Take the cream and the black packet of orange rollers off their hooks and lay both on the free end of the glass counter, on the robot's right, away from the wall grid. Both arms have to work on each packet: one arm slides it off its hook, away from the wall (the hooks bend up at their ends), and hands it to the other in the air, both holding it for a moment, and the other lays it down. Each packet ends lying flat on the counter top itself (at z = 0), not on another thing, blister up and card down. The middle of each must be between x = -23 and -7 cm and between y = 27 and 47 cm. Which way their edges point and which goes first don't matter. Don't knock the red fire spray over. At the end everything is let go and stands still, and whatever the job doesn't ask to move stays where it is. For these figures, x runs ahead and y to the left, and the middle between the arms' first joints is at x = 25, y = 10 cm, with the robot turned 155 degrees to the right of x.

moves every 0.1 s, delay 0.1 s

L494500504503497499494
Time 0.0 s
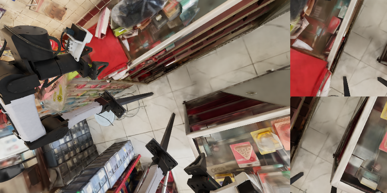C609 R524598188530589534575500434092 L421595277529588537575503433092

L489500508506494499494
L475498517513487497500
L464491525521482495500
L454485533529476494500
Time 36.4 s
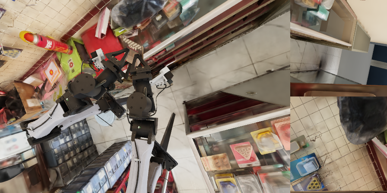C609 R456604274472524593469590468062 L448601279553544572528410535064

hold
hold
L501500500500501500528
L501500500500501500528
L500500500500500500518
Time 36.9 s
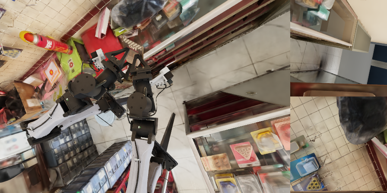C609 R456605274472524593469589468062 L448601279553544572528410535082

R501497501
R500497501
R500497500
R500497500 L493496496
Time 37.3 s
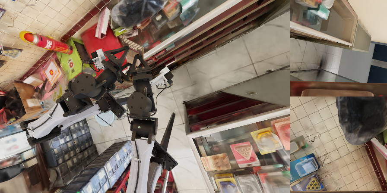C609 R456605274472524593469590468062 L448601279553544572528410535091

R500497501 L487493492
R505500494498501500500 L473485482
R510503486496503501500 L462480475
R522510468490507503500 L463482476
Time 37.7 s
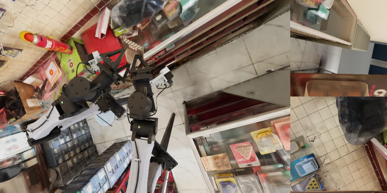C609 R456605274472524593470590467062 L444598275554544572527410534091

R534516451484510504500 L468487481
R544519437479513506500 L481498490498499503500
R547522431476515508500 L490505497498498504500
R545532427472515509500 L495505500499498503500
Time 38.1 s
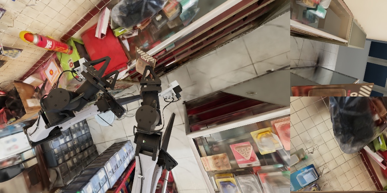C609 R467607262481533593465586462062 L435593269555542572526409533091

R543541425469515511500 L497502501
R540547422467514512500 L498501502
R538549420467514513500 L498500502
R533548419467513514500 L497500503
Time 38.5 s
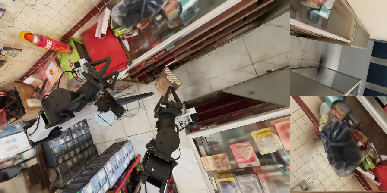C609 R487612242497551586452575454062 L435594269555544571528410534091

R529547418467511514500 L498500502
R525546418467510515500 L499500502
R523543418468510515500
R521538420469510516500
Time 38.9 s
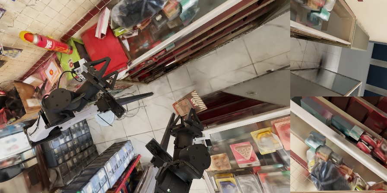C609 R504625219508573568436556447062 L434594269554544572527410534091

R521534423470510516500
R522536425470511516500
R521538424469512517500
R521537423468513516500
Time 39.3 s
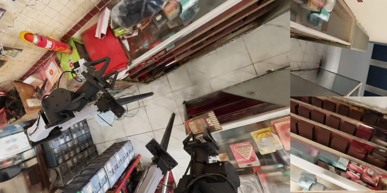C609 R518634198510588546422536448062 L434594269553544572527410534091

R522535423468514516500
R518533429470512516500
R515533434473512516500
R502533452482507515500
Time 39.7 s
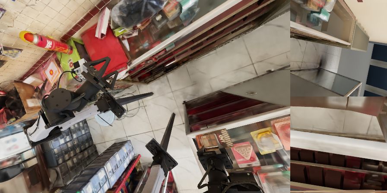C609 R533646178508598520412516456062 L434594269553544572527410534091

R492534466489504514500
R485533480496501512500
R483537487499500511500
R484533488500499510500
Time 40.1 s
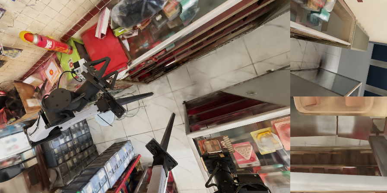C609 R536655169503599511409507460062 L434594269553544572527410534091

R486527490500499509500
R487524490500500509500
R486526490499500509500
R484525492499500509500
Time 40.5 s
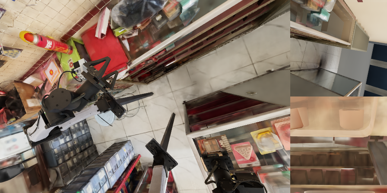C609 R537661166502599512409507460062 L434594269553544572527410534091

R483522494499500509500
R482517496499500509500
R481513496499500509500
R480511496499501510500
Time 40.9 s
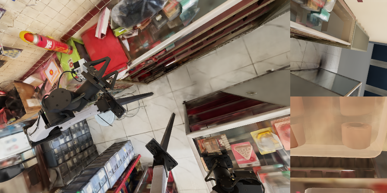C609 R538665166503599512409507459062 L434594269553544572527410534091

R480510496499501510500
R480510496499501510500
R479510496499501510500
R481508496499501509500
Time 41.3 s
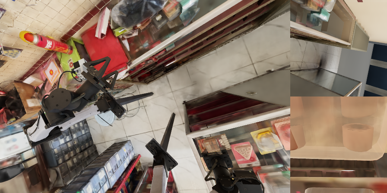C609 R538666166502599512409507459062 L434594269553544572527410534091

R483506497499501508500
R487502497499501506500
R488501497499501506500
R488502497499501505500
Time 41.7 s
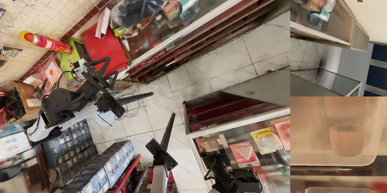C609 R536667165499599512409504459062 L434594269553544572527410534091

R490501497499501505500
R492501498499500504500
R492501498499500503500
R493501498499500503500
R493501498499500503500
R493501498499500503500
R493501498499500503500
R493501498499500503500
R493501498499500503500
R493501499499500503500
R494501499
R494501498
R494501498
R494501498
R494501498
R494501498
R494501498
R494501498499500503530
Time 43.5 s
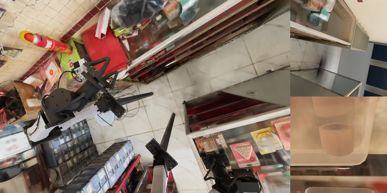C609 R535667165498599512409503460062 L434594269553544572527410534091

R494501498499500503530
R502499500500500499519
R512498504501500495500
R512498504501500494500
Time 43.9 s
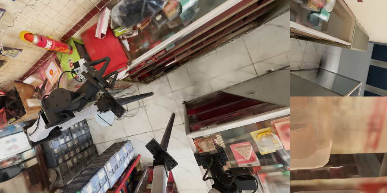C609 R530668164490599510409495460090 L434594269553544572527410534091

R512498504501500494500
R516494504501500494500
R520490505501500494500
R521483506501500494500
R524477507502500493500
R527470507502500491500
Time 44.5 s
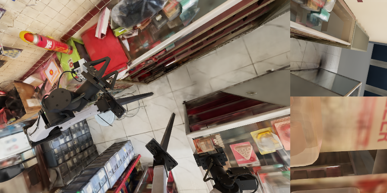C609 R528667163486599509409491460091 L434594269553544572527410534091

R530465508503500488500
R529453508503500487500
R527441508502500486500
R526428507496499483500
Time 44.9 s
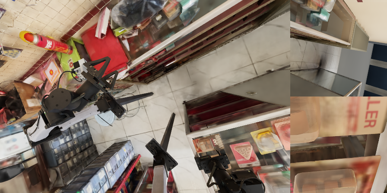C609 R529660163482598508409487460091 L434594269553543573527410534091

R524421506490499480500
R520433504488499480500
R517448501488500481500
R517466498491501483500
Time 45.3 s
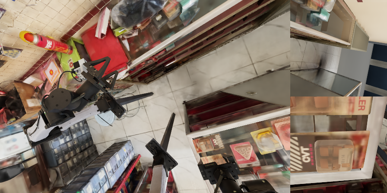C609 R531643165488599499410489459091 L434594269553543573527410534091

R520475499495501484500
R524478502499500483500
R526480504502500482500
R528480506503500482500
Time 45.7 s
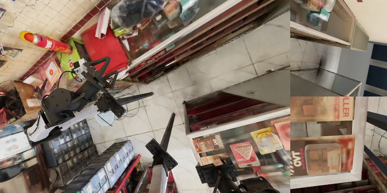C609 R529640163487599491409484461091 L434594269553543573527410534091

R528481507503500482500
R526482507503499483500
R521489507503499487500
R517496507503499491500
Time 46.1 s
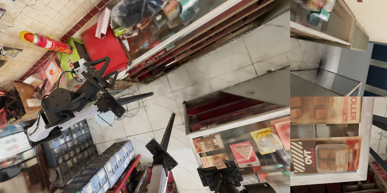C609 R531636163495599491409492460091 L434594269553543573527410534091

R515500506503500494500
R511501505502500495500
R508501504501500497500
R504501502
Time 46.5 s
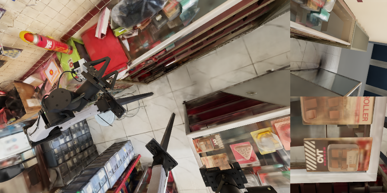C609 R535635164502600493408499460091 L434594269553543572527410534091

R501501501
hold
hold
hold
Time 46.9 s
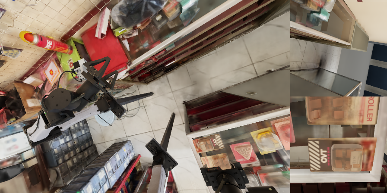C609 R536635165503600493408500460091 L434594269553543572527410534091

hold
hold
hold
hold
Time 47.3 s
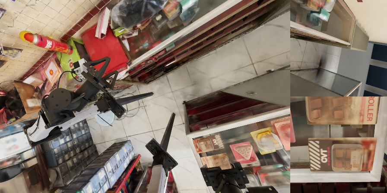C609 R536635165503600493408500460091 L434594269553543572527410534091

hold
hold
hold
hold
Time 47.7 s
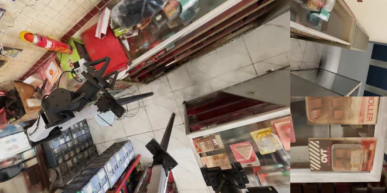C609 R536635165503600493408500460091 L434594269553543572527410534091

hold
hold
hold
hold
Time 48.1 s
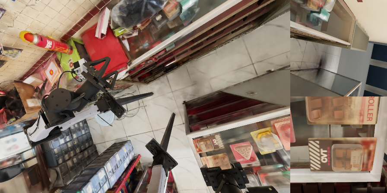C609 R536635165503600493408500460091 L434594269553543572527410534091

done
